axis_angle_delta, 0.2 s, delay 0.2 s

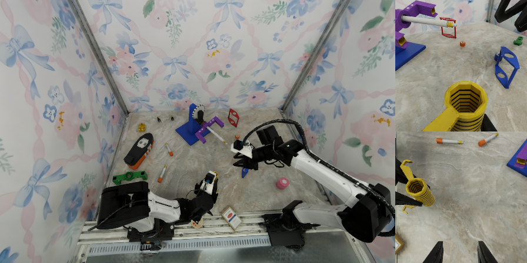R 228 -84 193, 16 70 -69, 97 -23 -1, 34. L 170 22 123, 83 -49 -26, -50 -86 4, 29. Camera -123 113 859, 62 -3 -78, -5 -100 1

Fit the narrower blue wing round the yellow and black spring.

right position: 2.7 -5.2 -2.4; rotation: 0.18 0.29 -0.94 3.3; gripper: 3.4
left position: 0.9 -5.1 0.3; rotation: 0.04 -0.03 -1.00 12.9; gripper: 0.0
